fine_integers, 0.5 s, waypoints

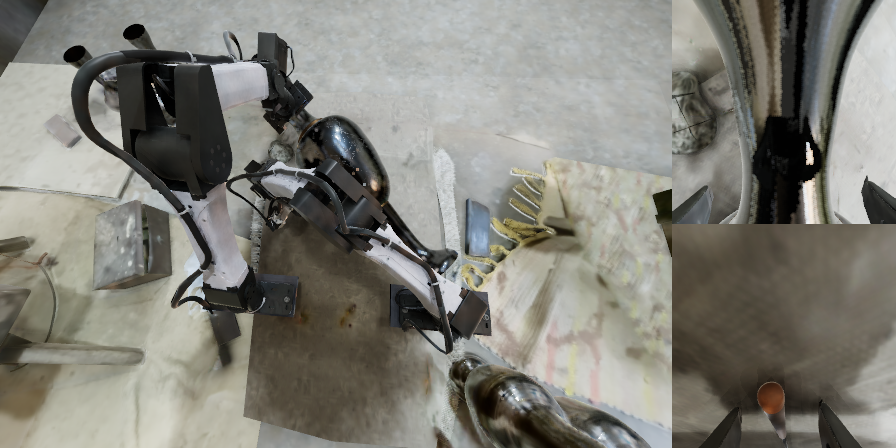R 293 165 16, 15 -13 -98, 60 80 -2, 45. L 529 189 164, 47 -3 -88, 63 -68 36, 92. Camera 50 1 709, 25 6 -97, 8 -100 -4
29346,16516,1572,9335,28038,-1186,4472,52932,18895,16437,26197,11194,6361,9180

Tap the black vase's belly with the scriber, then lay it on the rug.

28985,16340,1180,9213,28003,-1321,4382,52927,18896,16432,26235,11134,6374,9180
